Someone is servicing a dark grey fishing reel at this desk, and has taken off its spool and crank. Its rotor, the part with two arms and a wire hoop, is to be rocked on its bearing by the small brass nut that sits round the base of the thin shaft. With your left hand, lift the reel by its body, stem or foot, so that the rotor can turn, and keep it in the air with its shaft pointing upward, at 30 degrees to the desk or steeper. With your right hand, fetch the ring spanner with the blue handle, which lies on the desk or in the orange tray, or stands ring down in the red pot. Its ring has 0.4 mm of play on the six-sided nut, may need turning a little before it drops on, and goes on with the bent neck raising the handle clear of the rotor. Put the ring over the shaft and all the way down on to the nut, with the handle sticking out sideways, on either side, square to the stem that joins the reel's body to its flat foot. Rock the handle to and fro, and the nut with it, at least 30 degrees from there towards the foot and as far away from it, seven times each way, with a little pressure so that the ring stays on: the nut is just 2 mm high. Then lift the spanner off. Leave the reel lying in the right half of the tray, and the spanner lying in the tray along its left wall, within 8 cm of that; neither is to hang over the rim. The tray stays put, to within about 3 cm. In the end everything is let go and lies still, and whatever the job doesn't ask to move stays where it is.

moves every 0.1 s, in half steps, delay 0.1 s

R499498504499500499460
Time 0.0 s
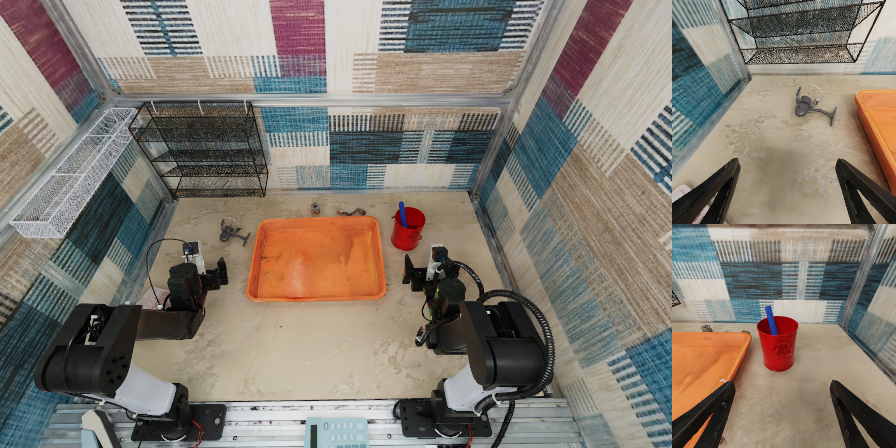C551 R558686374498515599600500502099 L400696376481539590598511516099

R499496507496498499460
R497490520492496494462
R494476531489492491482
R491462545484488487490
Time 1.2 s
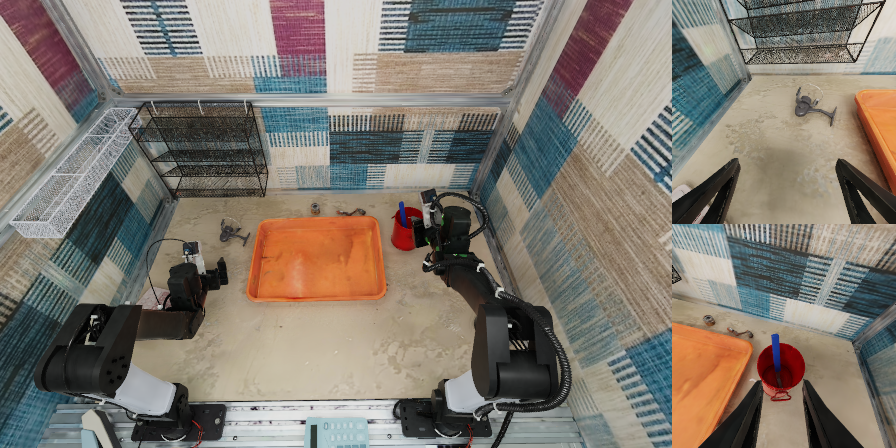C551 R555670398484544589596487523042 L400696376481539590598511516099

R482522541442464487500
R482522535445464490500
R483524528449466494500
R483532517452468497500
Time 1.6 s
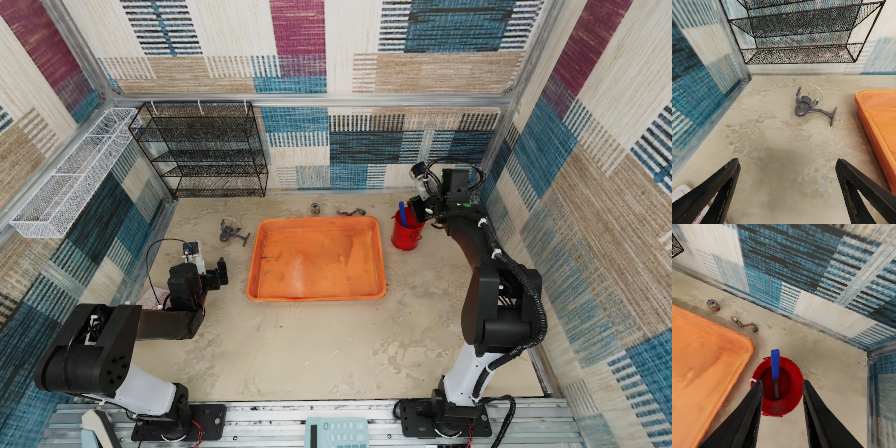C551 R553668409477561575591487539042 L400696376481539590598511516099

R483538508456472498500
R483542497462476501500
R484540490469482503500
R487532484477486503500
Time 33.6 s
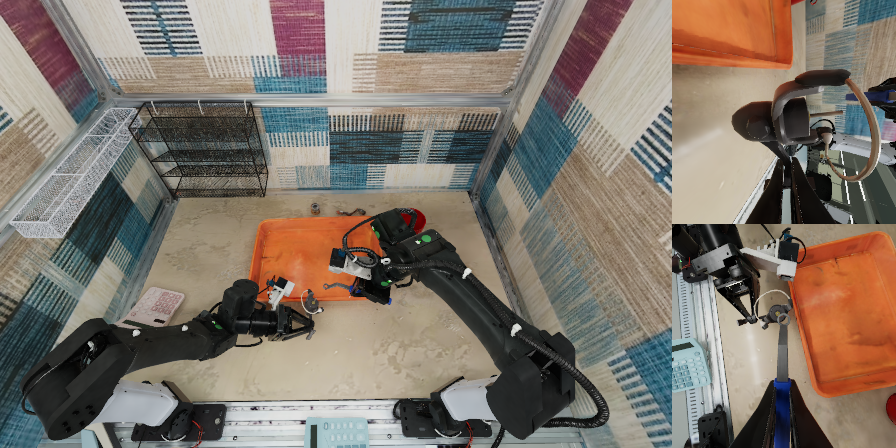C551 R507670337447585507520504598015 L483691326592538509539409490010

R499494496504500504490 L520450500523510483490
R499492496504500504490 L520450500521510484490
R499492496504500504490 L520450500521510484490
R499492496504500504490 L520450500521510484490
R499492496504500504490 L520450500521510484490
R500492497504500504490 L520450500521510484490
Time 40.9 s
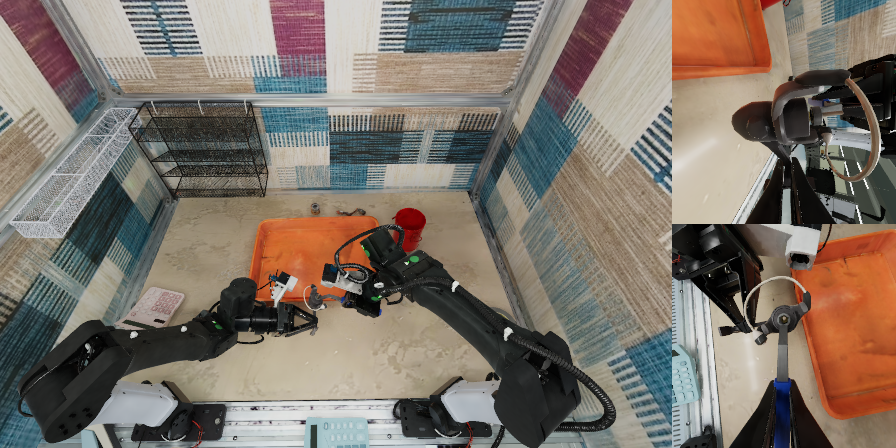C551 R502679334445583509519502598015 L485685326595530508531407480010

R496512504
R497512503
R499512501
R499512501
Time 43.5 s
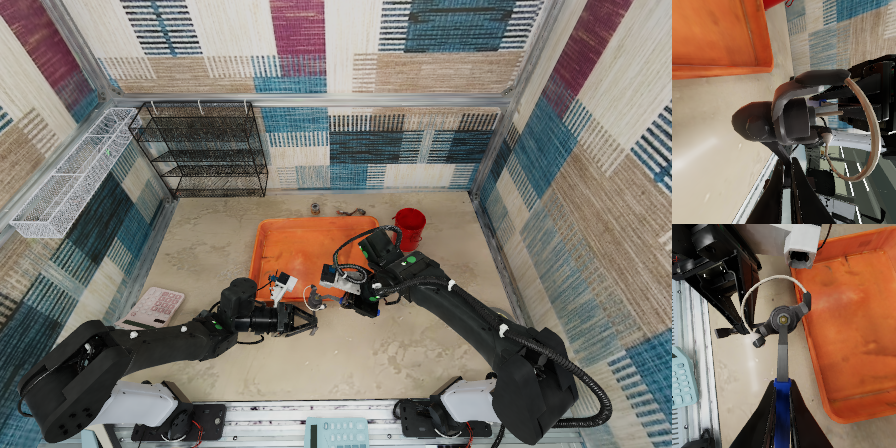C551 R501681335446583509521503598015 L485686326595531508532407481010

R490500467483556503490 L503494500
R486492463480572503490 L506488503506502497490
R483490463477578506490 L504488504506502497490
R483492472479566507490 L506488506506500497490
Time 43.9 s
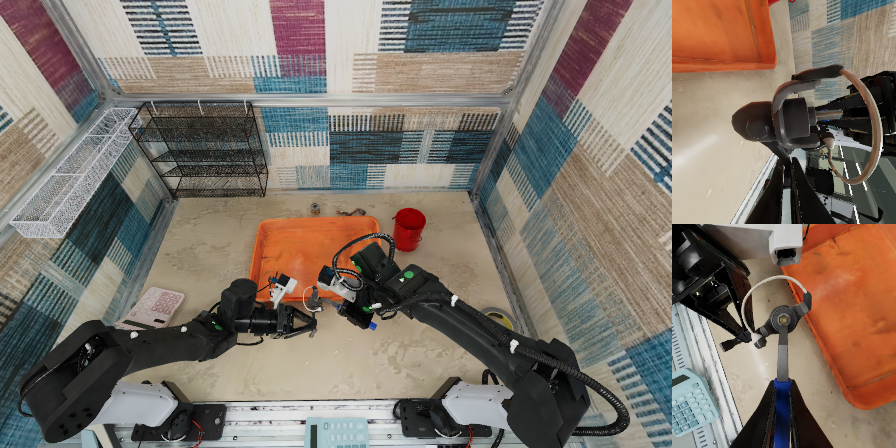C551 R499681330450585517545509589015 L485687325594532507533407482010

R486492480483552508490 L504488507506500497490
R494494492490530507490 L504488507506500497490
R499494499497514506490 L504488507506500497490
R508496514507480504490 L504486507507500496490
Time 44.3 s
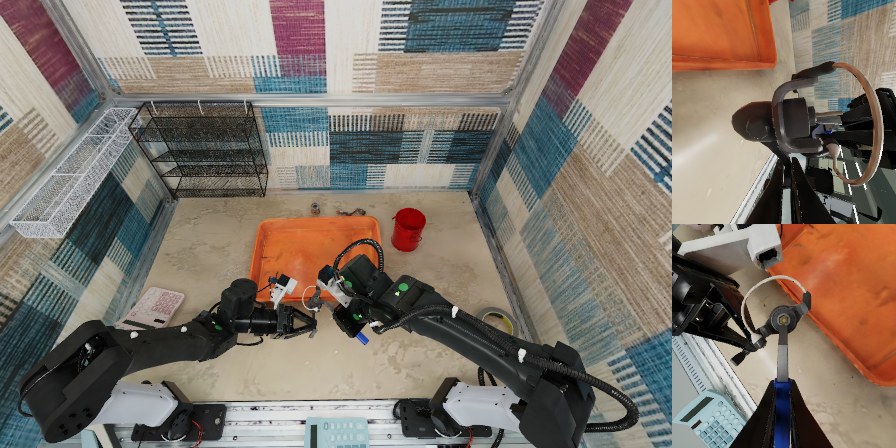C551 R497681327453586521564516575015 L485687325594532507533407483010

R518498527516452501490 L504488507507500496490
R521500544525418500490 L504488507506500497490
R520502554535394496490 L504490507
R514498565544376496490 L504490504
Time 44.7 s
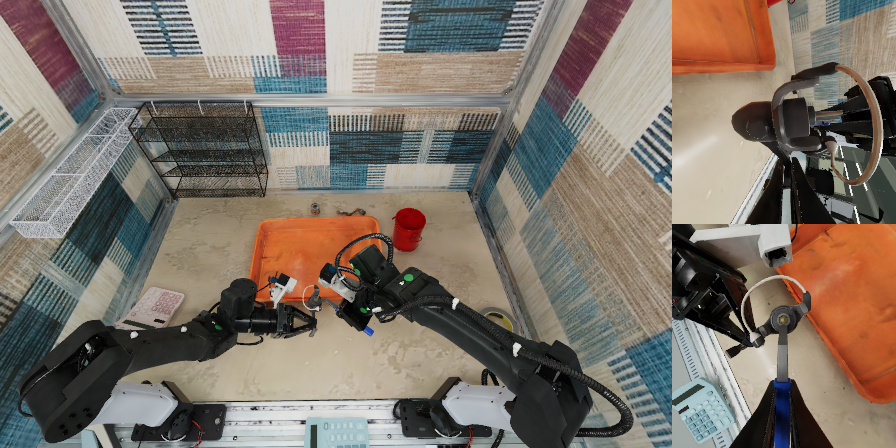C551 R498681329448584515550515585015 L485686325594532507533407482010

R508492568551364494490 L506488500506504497490
R498488566552362496490 L508488497506506497490
R489484562552362499490 L510486493504508496490
R483482551548374500490 L510486490504508496490
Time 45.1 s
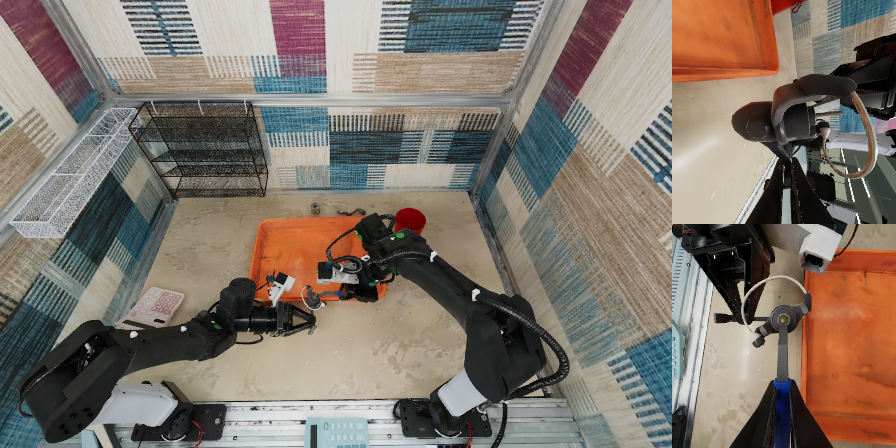C551 R500681342447585494486498599015 L484687327594533511534408483010

R479480541542386503490 L511486489504508496490
R484484524533420504490 L511486489506508494490
R491486511523446506490 L511486489504508496490
R500488500513472504490 L511486489504508496490
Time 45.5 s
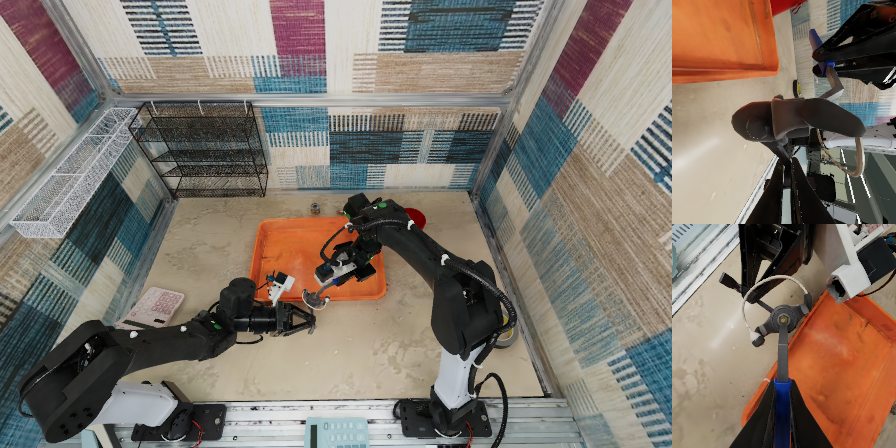C551 R497680349453587484441483579015 L484687327594533511534408483010

R501492496506488503490 L510488490504508496490
R509496486497520503490 L508490494503506497490
R518500476487548504490 L507490496504506499490
R526500458477580506490 L508488497506504497490
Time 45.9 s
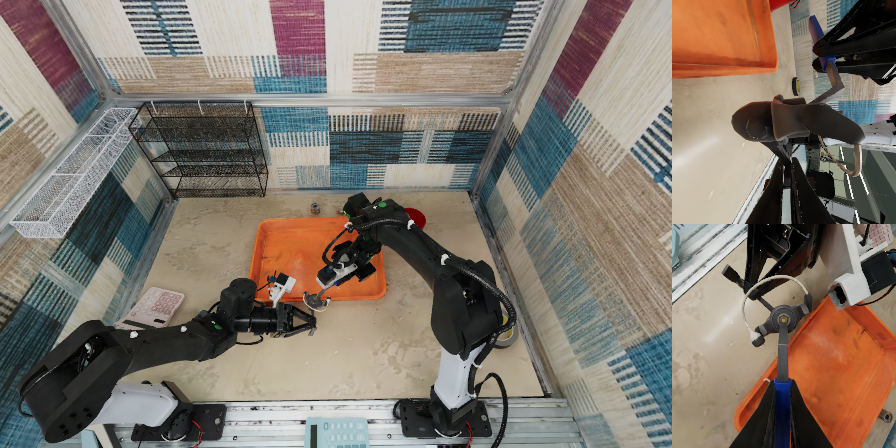C551 R497681348452586484440481577015 L484687326594533508534407483010

R527496451472602506490 L508482503508502494490
R517494443466620506490 L506482508510500496490
R507492439460632506490 L504484513510498496490
R493490442459634507490 L504486516511496497490
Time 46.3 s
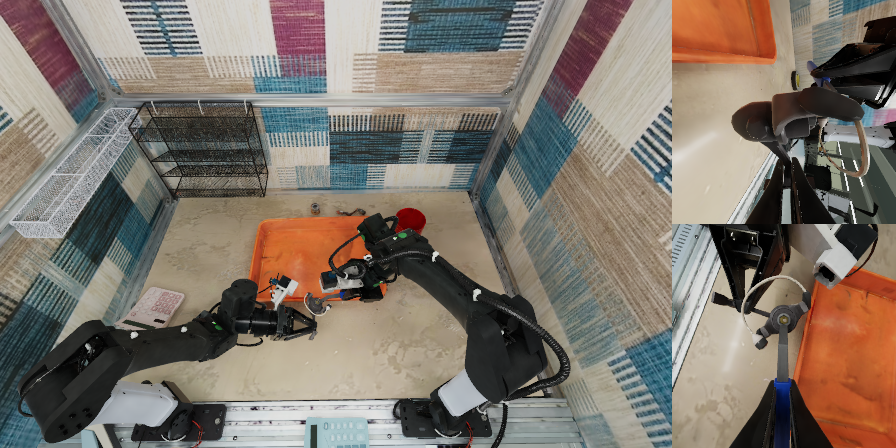C551 R501682340446584496475489596015 L485687323595532504533407483010

R483490443456634510490 L504486516511496497490
R475488452458622511490 L504486518511494497490
R472488460462612513490 L503486520511494497490
R476490479473580513490 L503486520511494497490
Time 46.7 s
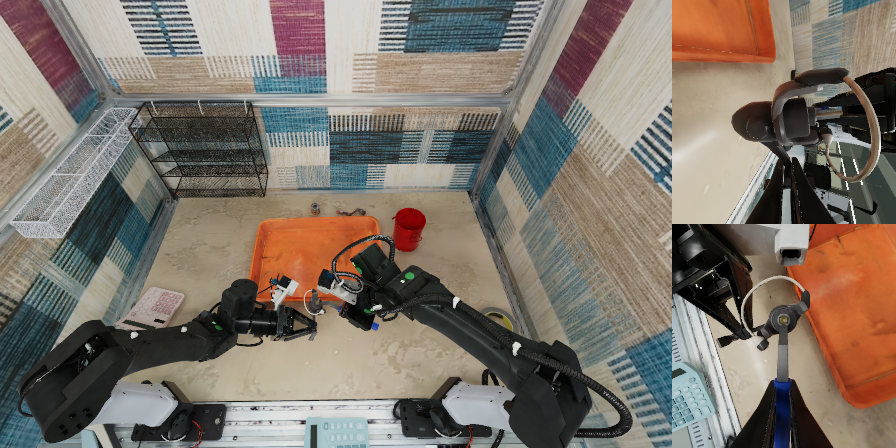C551 R500681329451586516543507590015 L485687323595532504532407483010

R483490489483554511490 L503486517511496497490
R492492500493528510490 L504486516510496496490
R499492504499512507490 L506484514510498496490
R508494520510480504490 L504484513510498496490
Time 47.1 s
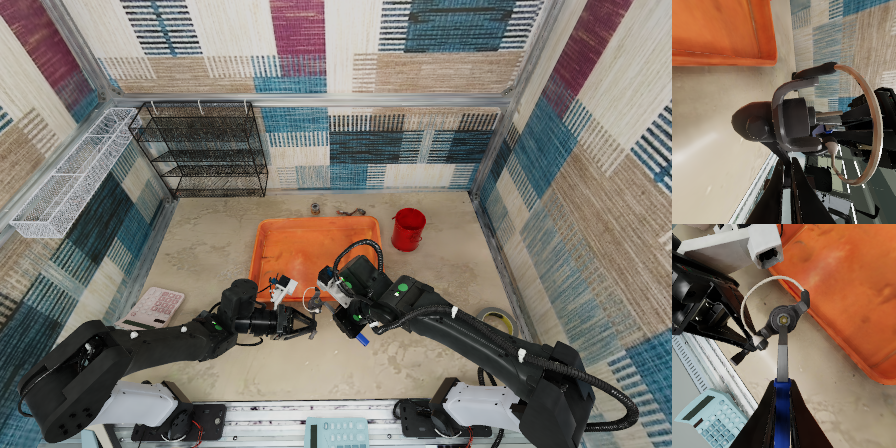C551 R497681326454586521564516575015 L485687324594533505533407483010

R518498530517452503490 L506486511508498497490
R521498547528418500490 L506486511508498497490
R520500557537394497490 L504490510507498499490
R513496566544376496490 L504488507507500499490
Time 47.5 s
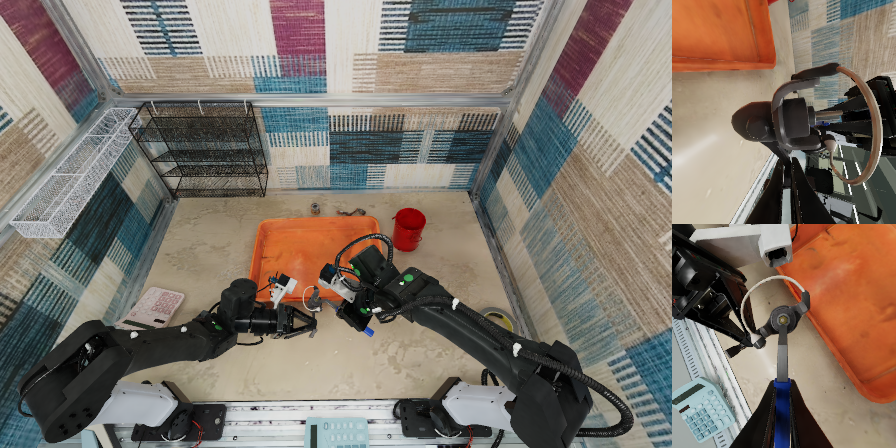C551 R499681330448584513545514588015 L485687325594532507533407482010

R508492571550366496490 L506488503506502497490
R497488568554362497490 L507486499504506496490
R487484564554362500490 L508486494504508496490
R482480552549374502490 L511486492504508496490
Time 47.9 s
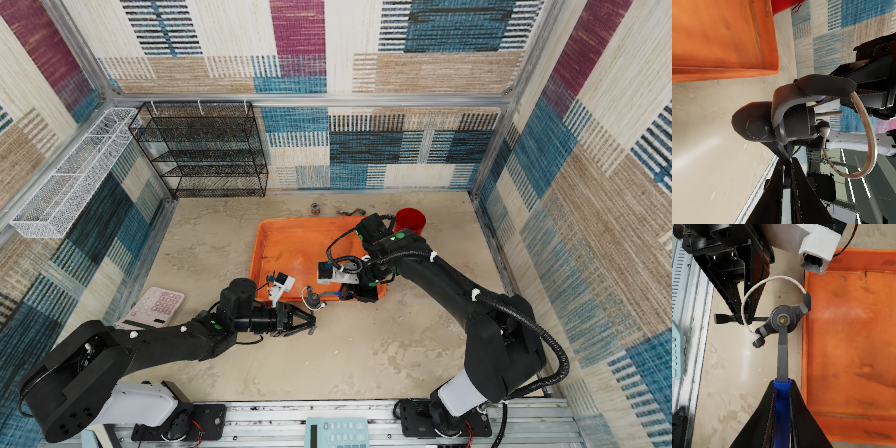C551 R500682342447585494486498599015 L484687327594533511535408483010

R479480541544386502490 L511486489504508496490
R484482524533418504490 L511484489506510494490
R493486510523446506490 L511486489504510496490
R500488500513472504490 L511486489504510496490
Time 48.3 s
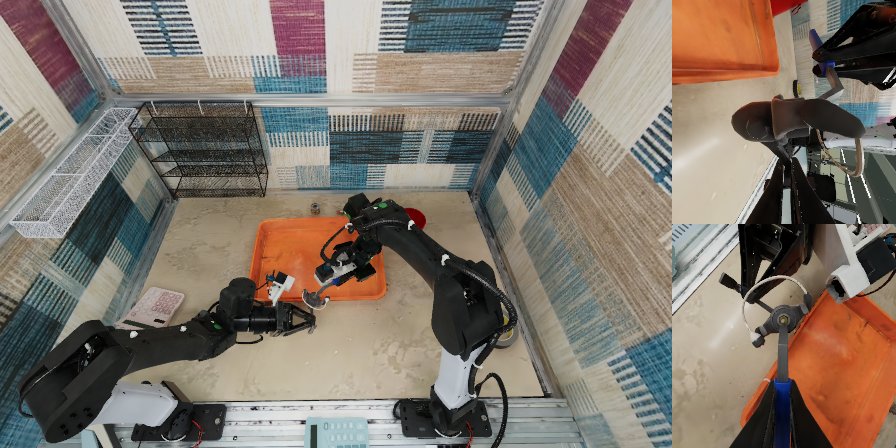C551 R497680349452587484441482579015 L484687327594533511534408483010

R503492497507488501490 L510488490504508496490
R511496486496520501490 L508490494506506497490
R520500475487548504490 L508490497506504497490
R527502456477580506490 L508488497506504497490
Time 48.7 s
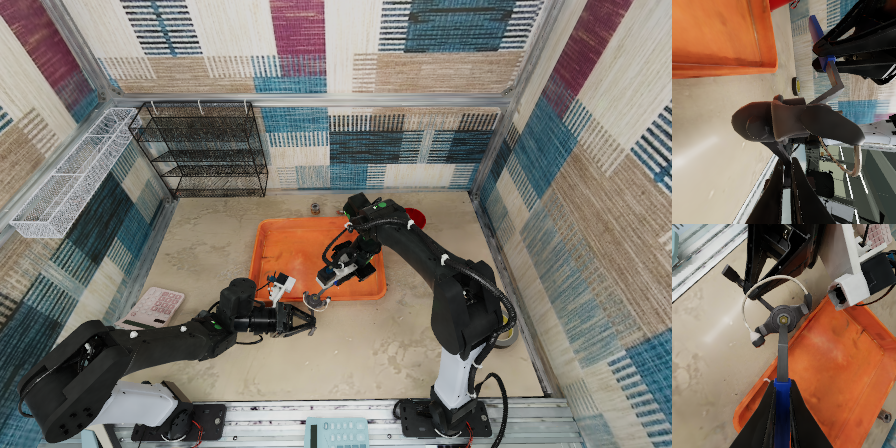C551 R496680349452586484437480575015 L484687326594532509533407483010

R526496449470602504490 L510484501507502496490
R517494443463620506490 L506484508510500496490
R506494441460630506490 L506486514510498496490
R494492441459634507490 L504486516510496496490
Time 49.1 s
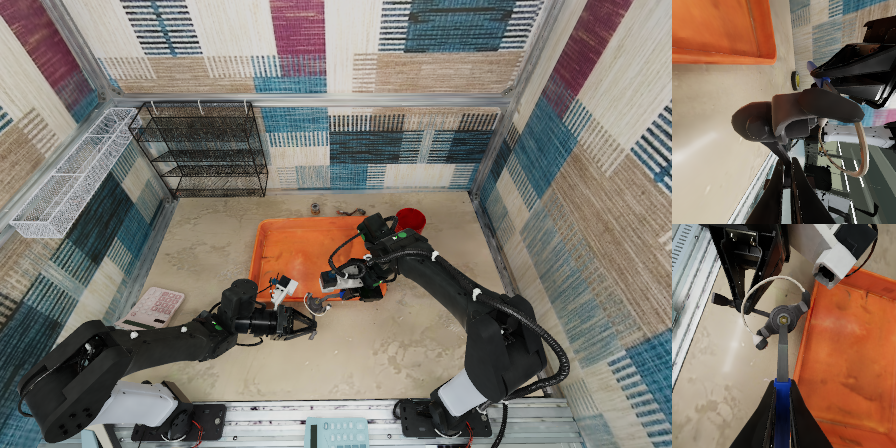C551 R501682339446584498483491598015 L485687323595532504533407483010

R485490442458634508490 L504486516511496497490
R476490450459622510490 L504486518511494497490
R472488460462610513490 L504486518511494497490
R477490477472580511490 L504488518510494499490
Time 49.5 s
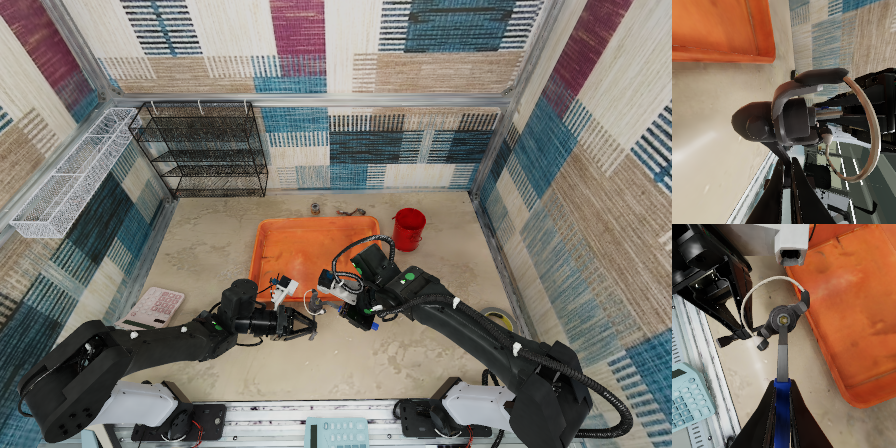C551 R500681329451586517543507590015 L485687323595532504532407483010

R483492489482554513490 L503486517511496497490
R492492497490530510490 L504486516510496496490
R496492501496518507490 L504486513510498496490
R499492504500510506490 L504486513510498496490
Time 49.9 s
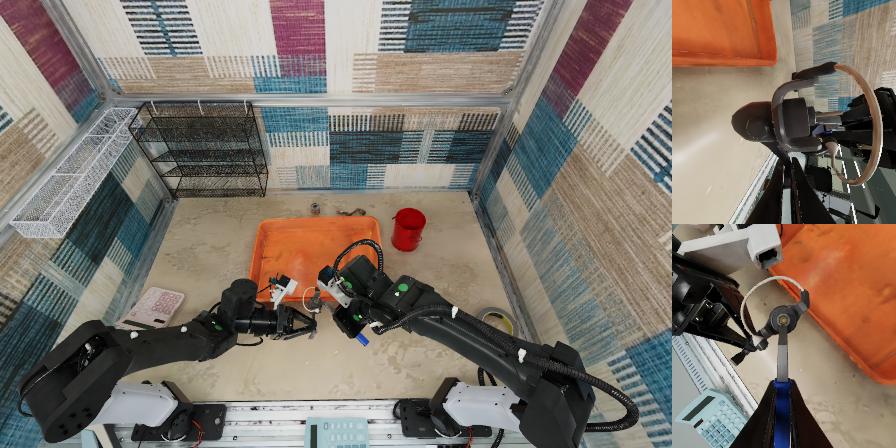C551 R497681326454586521564517575015 L485687324594533506533407483010

R500492503501506504490 L506486511508498497490
R500492503 L506486511508498497490
R500494503 L506486511508498497490
R500492503 L506486511508498497490
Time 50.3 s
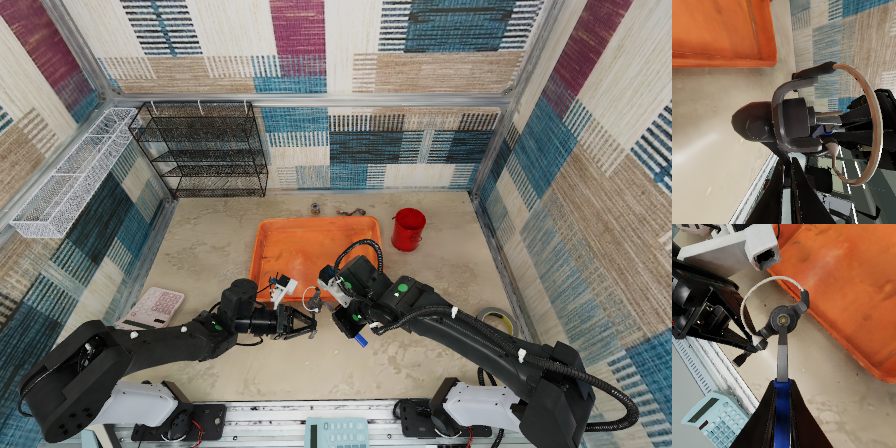C551 R497681326453586521566518573015 L485687324594533506533407483010

R500494503 L506486511508498497490
R500494503 L506486511508498497490
R501494504 L506486511508498497490
R501494504 L504486510508498497490
R500494503 L504486510508500497490
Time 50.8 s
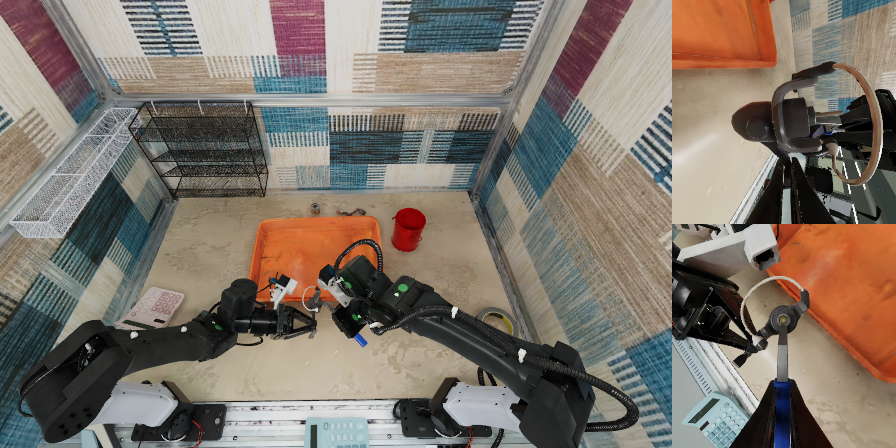C551 R497681326453586521566518573015 L485687324594532506533407483010

R501494501 L504486507507500496490
R501494501 L504488507506500497490
R501494501 L504486507506500497490
R501494501 L504488507506500497490
R501494501 L504488507506500497490
R501494501 L504486507506500497490
R501494501 L504488507506500497490
R501494501 L504488507506500497490
R501496501 L504488507506500497490
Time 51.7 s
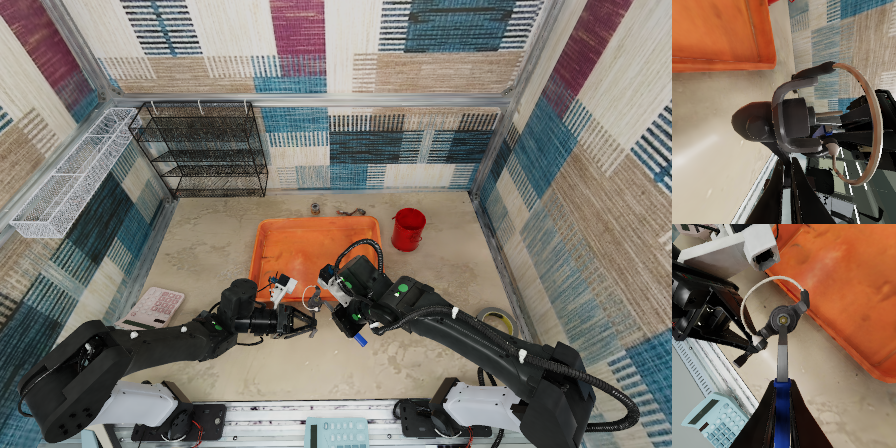C551 R497680326453586522566518573015 L485686325594532507533407482010

L503490506
L503492506
L504492504
L504492504
L503492506
L503492506
L503492506
L504492504
L504494504
L501494504
L501494504
L503494503
R501502501501496499490 L503494503
R503504503501494499490 L503494503
R508506514510468499490 L503494503
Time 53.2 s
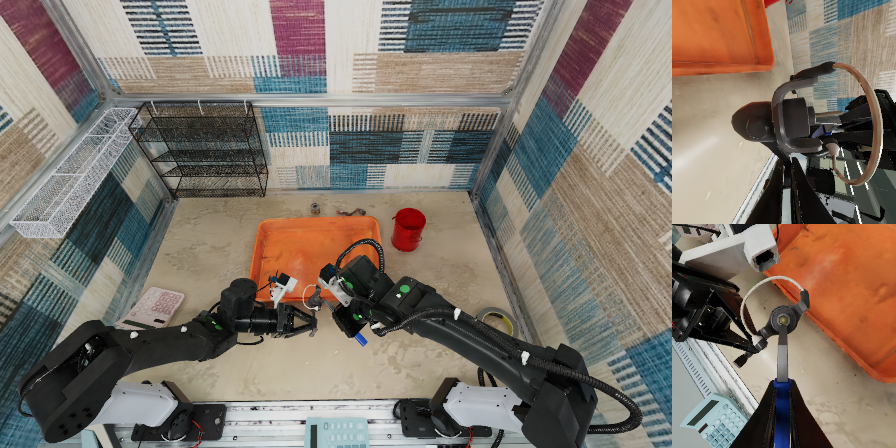C551 R497680326453585523566518573015 L485686325595531507532407481010

R517508525517444497490 L503494503
R520508542527414496490 L503494503
R518510550534394492490
R511506559540376489490
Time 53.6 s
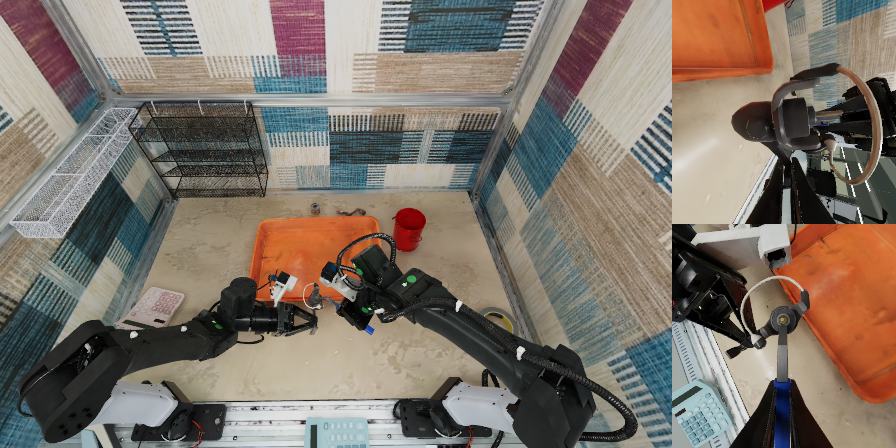C551 R499680331446583516545512588015 L485685326594531509533408480010

R504502564544364490490 L501498493
R493498561545362492490 L503496489499508499490
R484494555547362493490 L504496484499508496490
R479492544544374496490 L506494483499510496490
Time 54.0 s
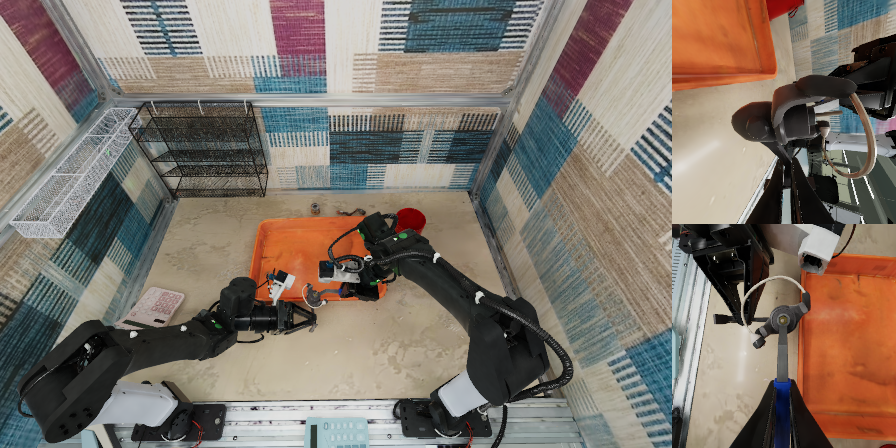C551 R500680343446584497486495599015 L484686328594533512534408481010

R474492537538388499490 L506494483499510496490
R482494521525420500490 L506494483499510496490
R487496507516446501490 L506494483499510496490
R494500494507472501490 L506494483499510496490
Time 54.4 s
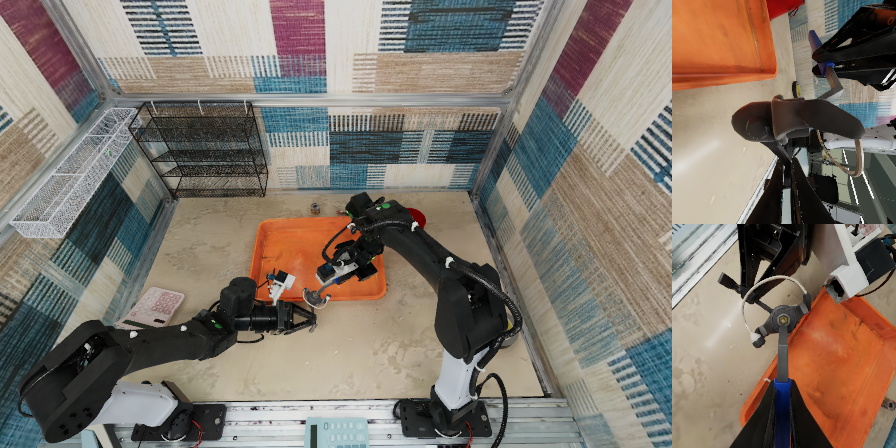C551 R497679350452586486442480579015 L484686328594532512534408481010

R497504492500488500490 L506496486500508497490
R507508482490520501490 L504498490
R514512472482546501490 L504498493
R521512453472580503490 L504496493
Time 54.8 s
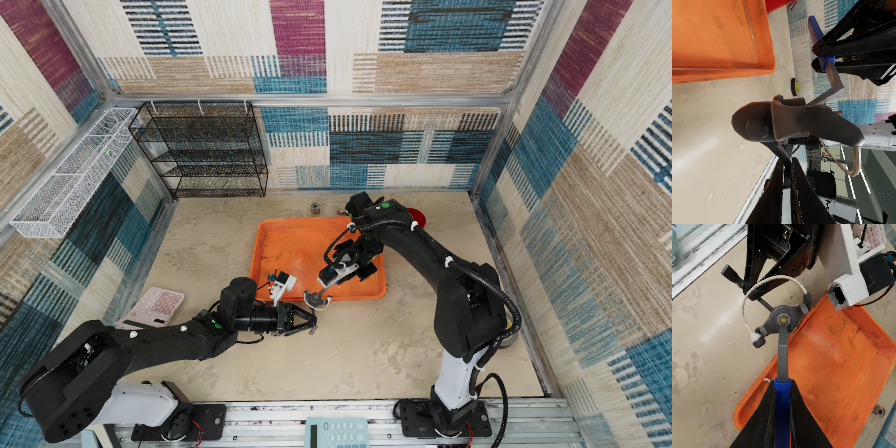C551 R498679349451586486440478577015 L485686326594532509533408481010

R521508448466602503490 L503492500
R511508441459620504490 L503492506
R502506439453630504490 L500494511504496499490
R487502439452634506490 L500494514504494499490
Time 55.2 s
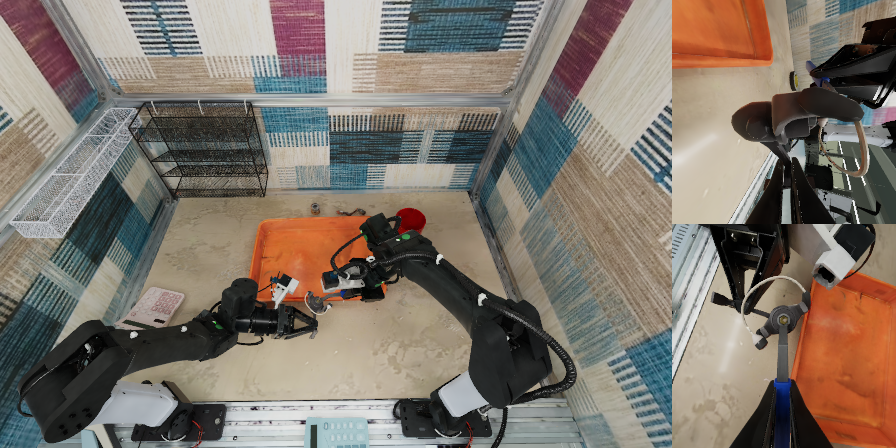C551 R501681340445584498476486596015 L485686324595532505532407481010

R477500441449634508490 L500494514504494499490
R472500449452622511490 L499494516504494499490
R468498456456610513490 L499494516504494499490
R472498474467580510490 L500494514504494499490
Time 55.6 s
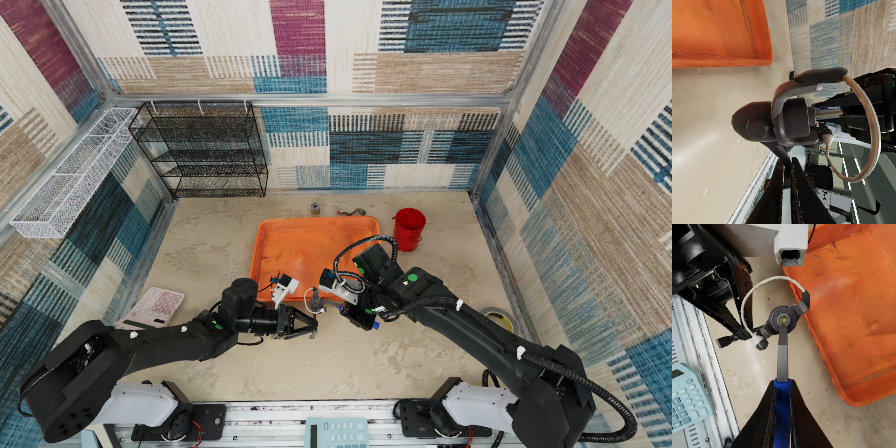C551 R500680329450585519543505590015 L485686324595532504532407481010

R479500487477554508490 L500494514504494499490
R489500497487528507490 L500494511504494499490
R494502503493512504490 L500494511504496499490
R504504516504478501490 L501494510504496499490
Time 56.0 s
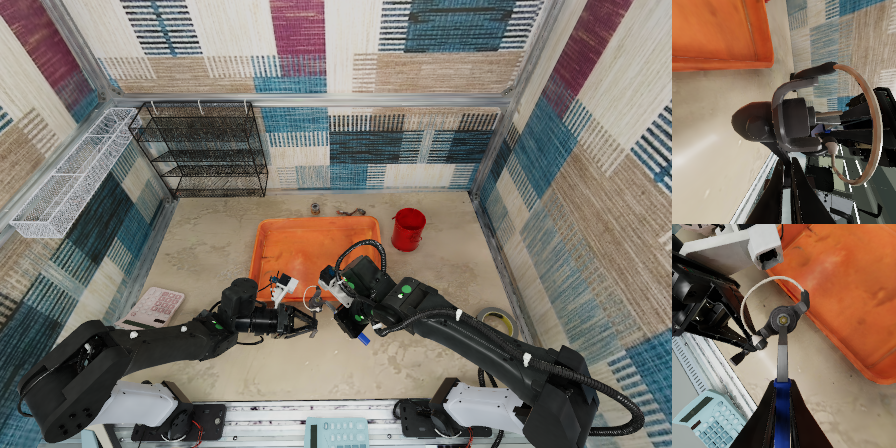C551 R498680326453585523564515575015 L485686325595532506532407481010

R513506527513452499490 L500494508
R515508544524418496490 L500496508
R514510554533396493490 L500498506
R508504565540376492490 L500498503
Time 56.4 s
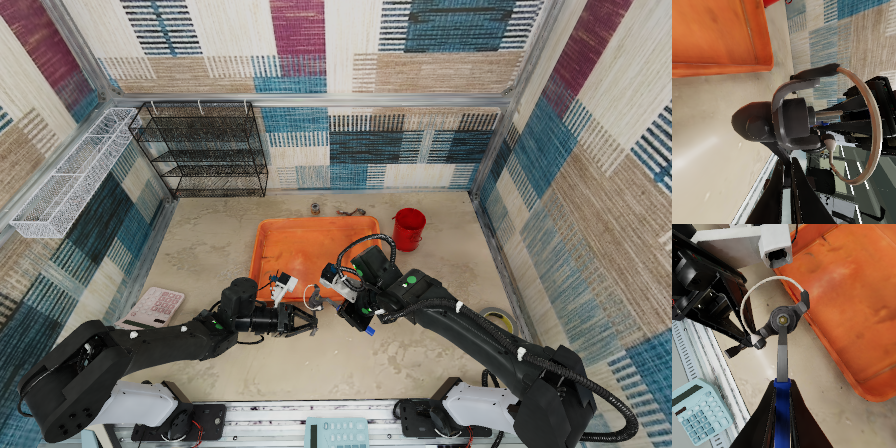C551 R499680329448584517551514585015 L485686325595532507532407480010

R503500568545366492490 L501496499
R491496565547362493490 L503494494
R483492559548362494490 L504494490500506497490
R477492548545374497490 L504494487500508497490
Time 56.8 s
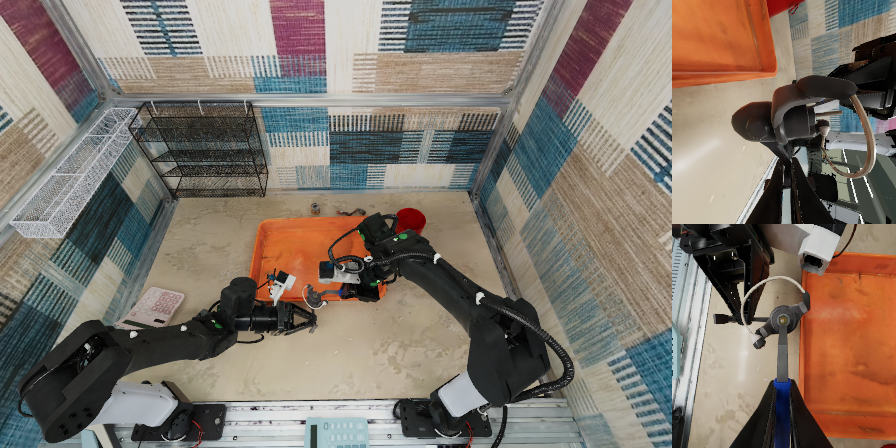C551 R500681341446584499495498600015 L484686327594533511534408481010

R474492540540388500490 L506494486500508497490
R480494523527420501490 L506494486500508497490
R486496508517446500490 L506492486500508497490
R494500497507472501490 L506494486500508497490
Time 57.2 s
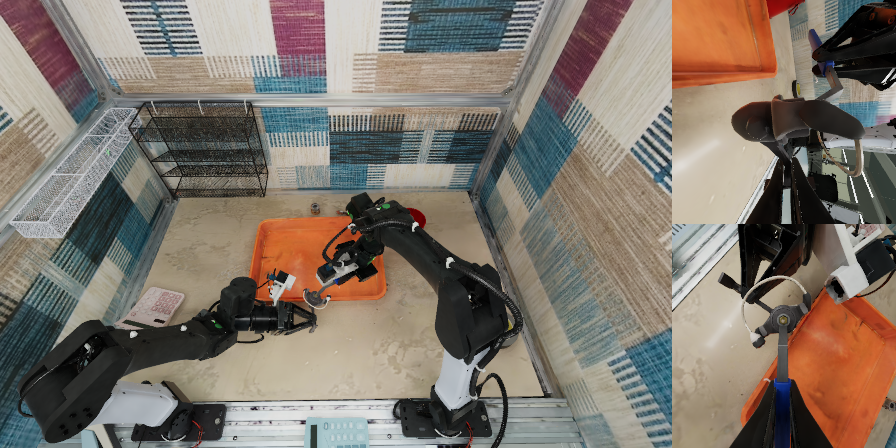C551 R497679349451586486444481581015 L484686328594533511534408481010

R497502494501488499490 L504494490500506497490
R504508484490520501490 L501496493
R513510473482546501490 L503496494
R520512455472580503490 L503494494
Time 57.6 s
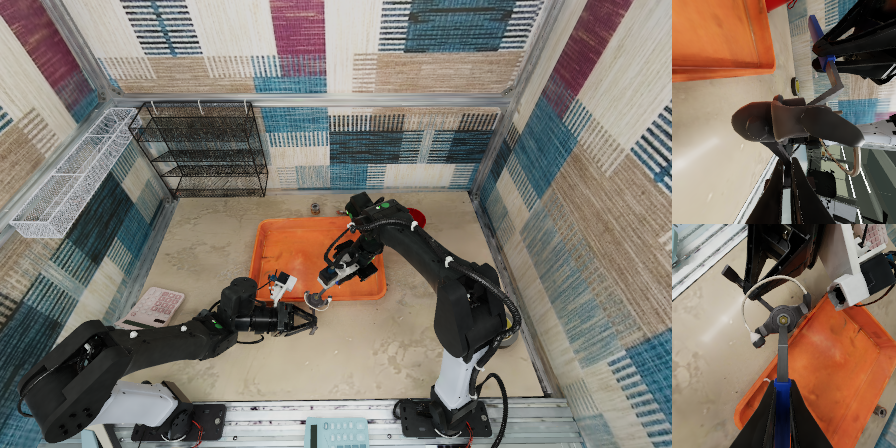C551 R497679349452586485438478575015 L485686326594532509533408481010

R520508449466602503490 L503490500
R511506441459620504490 L503492506504498496490
R502504439455630506490 L500492511506496497490
R487502439452634506490 L499494513506494497490
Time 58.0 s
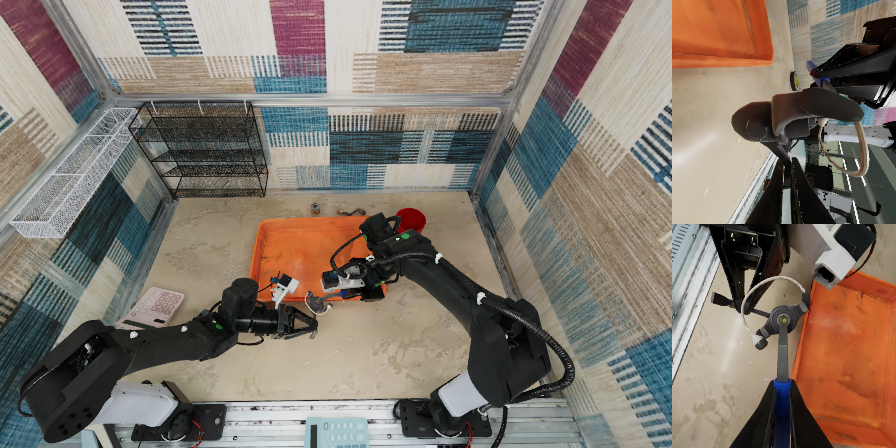C551 R502681339445584501483488598015 L485686324595532504532407482010

R477500441452634508490 L500494514506494497490
R472498449453622510490 L499494516506494497490
R466498458458610511490 L499494516506494497490
R472498474466580511490 L499494516506494497490
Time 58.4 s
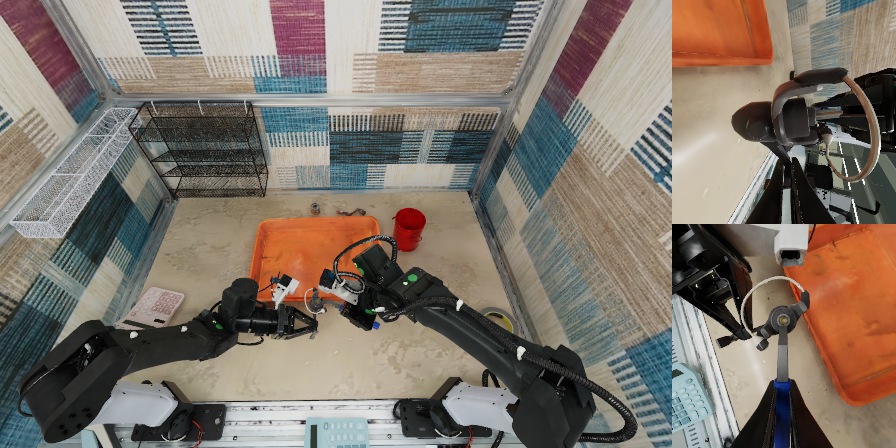C551 R500680329451585519543505590015 L485686324595532504532407482010

R479498487476554510490 L500494514506494497490
R489500497486528508490 L501494513506494497490
R493502501493512504490 L500494508506496497490
R504506513504478501490 L500494506
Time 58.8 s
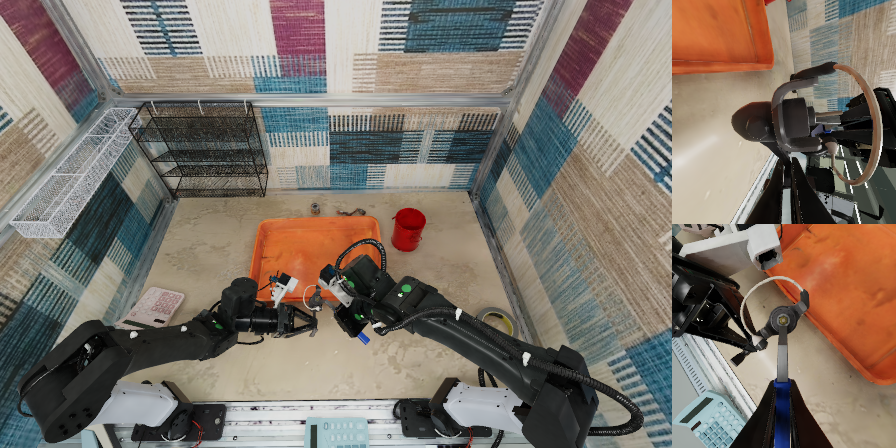C551 R497680327453585523564515575015 L485686325595532507532407481010

R514508523514452497490 L500496503
R517510540523416494490 L500496503
R515512550531394492490
R508510559538376490490
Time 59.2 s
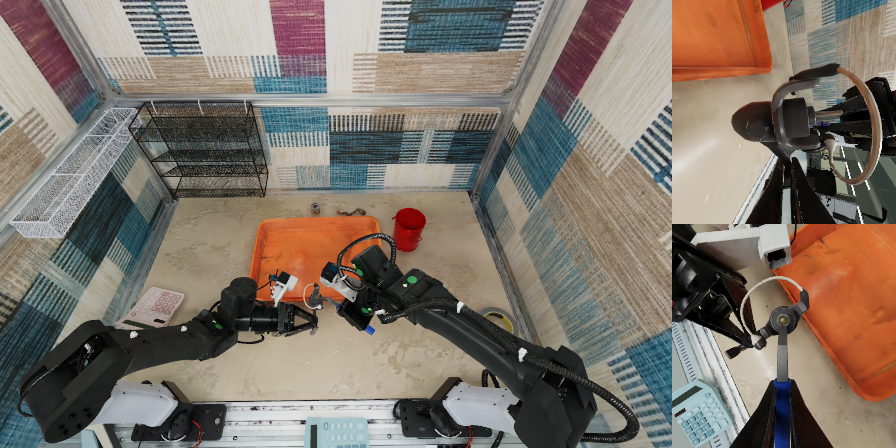C551 R499680331447583516546512588015 L485685326595531509532408480010

R504506564544364490490 L501500493
R493500561545362492490 L503498489499506499490
R483498557547362493490 L503498486499508499490
R477496545544374496490 L504498484499508499490
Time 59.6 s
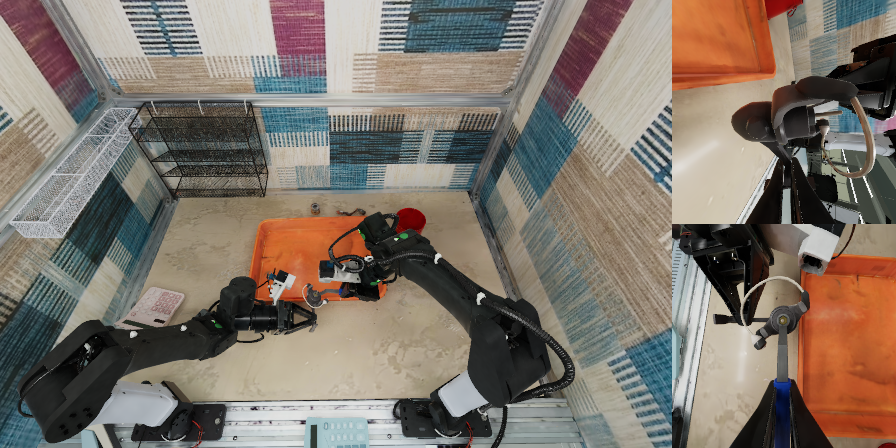C551 R500680342446584497487495599015 L484685328594532512534408481010

R476496538540386497490 L506498483499508499490
R480498523527418499490 L506498483500508497490
R487500507516446499490 L504498484500508497490
R493504496507470499490 L506498483499508499490
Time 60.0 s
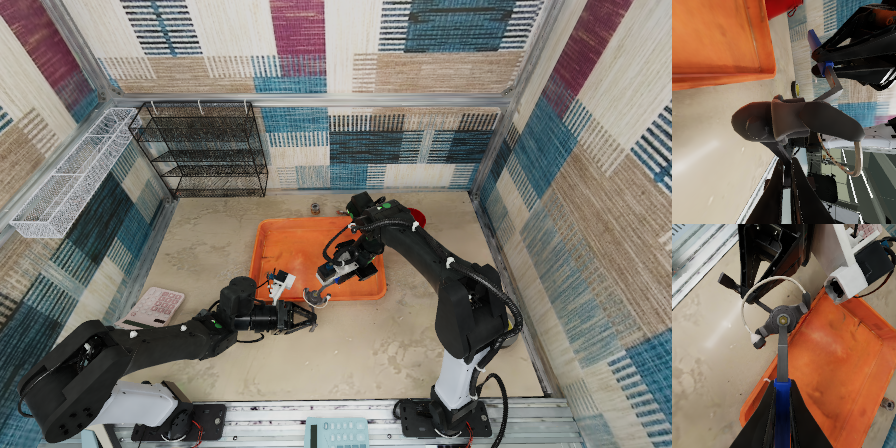C551 R497679350451586486442479579015 L485685328594532511533408481010

R494506494503482497490 L504500487499506499490
R494508497500490497490 L503502492
R494510497497492497490 L500502494
R493510499497494497490 L500502494
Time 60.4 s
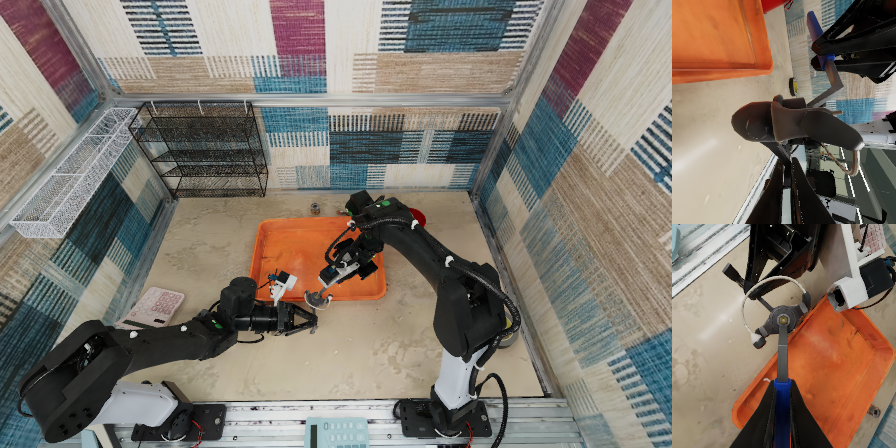C551 R497678350451586485436476573015 L485685326595531509532407480010

R493510499497494497490 L500502494
R493510499497496497490 L500502494
R493510499 L501502496
R493510499 L501502496
R493510499497496497490 L501502496
R493510499497496497490 L501502496
R493510499 L501502496
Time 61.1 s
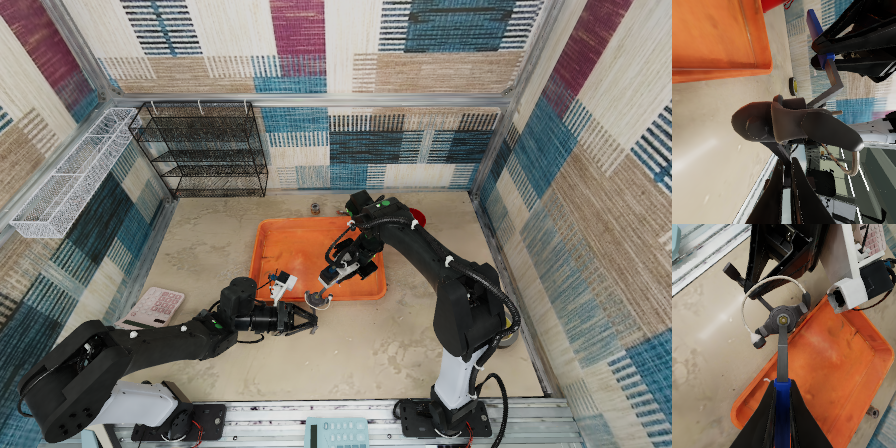C551 R497678350451586485435476572015 L485685326595531509532407480010

R493510499 L500502497
R493510499
R493510499
R493510499
R493510499
R494510497494502500490
R497512494492506500490
R506514483484530501490
R514518472477556503490
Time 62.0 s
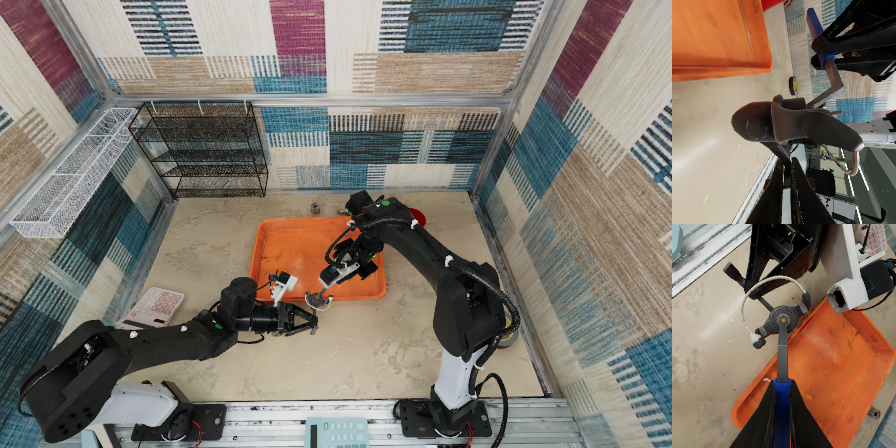C551 R497678349452586485435476572015 L485685326595531508532407480010

R518514456472586506490
R521502453469606506490 L503488506506500497490
R511498446462622507490 L501486513507498496490
R502500442456632507490 L501490516507496499490
